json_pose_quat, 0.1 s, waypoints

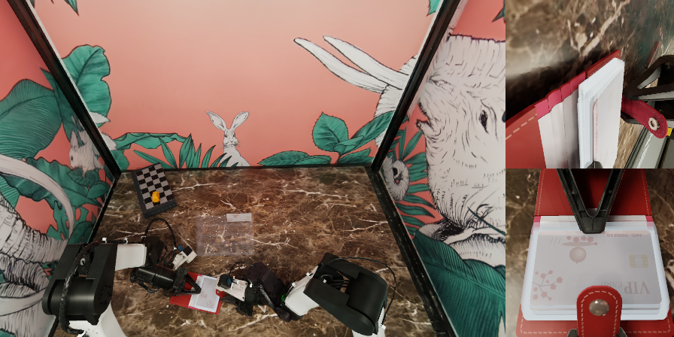R 198 74 17, 16 83 -54, 98 -20 0, 21. L 214 163 29, -15 -81 -56, -10 -55 83, 0. Camera -91 -18 893, 69 0 -73, -2 -100 -2
{"right": {"position": [0.198, 0.074, 0.017], "rotation": [0.306, -0.679, -0.555, -0.371], "gripper": 0.021}, "left": {"position": [0.214, 0.163, 0.029], "rotation": [0.467, 0.880, -0.079, -0.043], "gripper": 0.000}}

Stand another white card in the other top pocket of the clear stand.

{"right": {"position": [0.195, 0.076, 0.018], "rotation": [0.313, -0.673, -0.557, -0.371], "gripper": 0.011}, "left": {"position": [0.215, 0.174, 0.036], "rotation": [0.460, 0.883, -0.075, -0.048]}}
